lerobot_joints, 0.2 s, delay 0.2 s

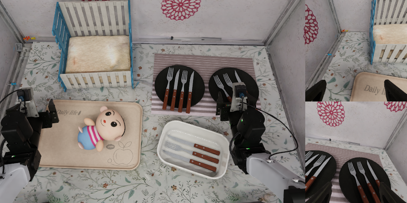R joints 4 79 24 41 7 -9, 391 -296 155, 97 -5 -24, -1 -98 19, 77. L joints 8 68 23 23 -4 5, 355 366 147, 91 20 -37, 17 -98 -11, 92. Camera 5 0 858, 45 -3 -89, -1 -100 3
{"right_j1.pos": 4.1, "right_j2.pos": 79.4, "right_j3.pos": 24.1, "right_j4.pos": 40.6, "right_j5.pos": 7.5, "right_j6.pos": -9.3, "right_grip.pos": 84, "left_j1.pos": 8.4, "left_j2.pos": 68.2, "left_j3.pos": 23.0, "left_j4.pos": 22.6, "left_j5.pos": -4.3, "left_j6.pos": 4.6, "left_grip.pos": 100}

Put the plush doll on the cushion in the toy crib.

{"right_j1.pos": 4.8, "right_j2.pos": 78.3, "right_j3.pos": 39.4, "right_j4.pos": 5.7, "right_j5.pos": 1.8, "right_j6.pos": -22.8, "right_grip.pos": 69, "left_j1.pos": 11.4, "left_j2.pos": 59.2, "left_j3.pos": 33.0, "left_j4.pos": -10.7, "left_j5.pos": 13.5, "left_j6.pos": 20.8, "left_grip.pos": 100}
